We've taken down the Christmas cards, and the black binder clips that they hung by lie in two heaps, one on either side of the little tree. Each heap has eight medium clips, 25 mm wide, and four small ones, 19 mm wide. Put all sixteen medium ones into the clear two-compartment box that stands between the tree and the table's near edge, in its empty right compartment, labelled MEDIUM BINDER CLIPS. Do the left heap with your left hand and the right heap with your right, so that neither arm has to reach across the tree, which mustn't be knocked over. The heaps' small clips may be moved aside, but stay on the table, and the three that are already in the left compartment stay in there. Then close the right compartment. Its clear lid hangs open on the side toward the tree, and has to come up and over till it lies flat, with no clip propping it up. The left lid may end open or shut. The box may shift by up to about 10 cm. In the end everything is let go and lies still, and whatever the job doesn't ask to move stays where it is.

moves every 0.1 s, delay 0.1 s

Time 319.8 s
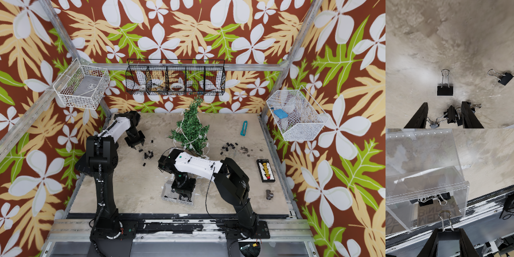C550 R494704310519592467594473480025 L417714386499600499581501558038

R499520502501503502490 L501516500
R499520502501502502490 L501512501
R500520502 L500512499
R500518502 L500510498
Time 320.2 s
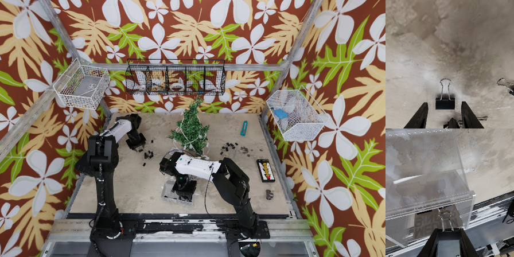C550 R495708309519592466594474480025 L417718387500600499581501558038

R500516502 L500508498
R501516502 L500506498
R502517501 L500505497
R502517501 L500505497
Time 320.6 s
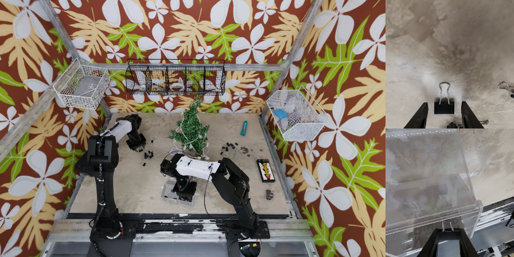C550 R495711309518593467595475480025 L417719387500600500581500558038

R503517501 L500505496
R502514501 L500504497
R502511501 L500503498
R501509502
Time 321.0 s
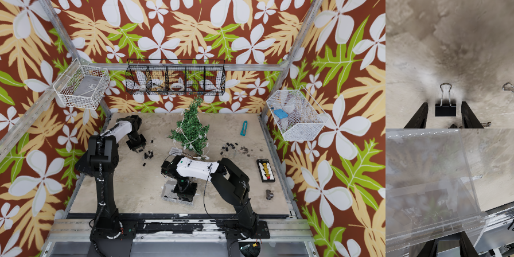C550 R495713309517593467595475480025 L417720386500600499581501558038

R502508501
R502508501
R502508501
R502507501
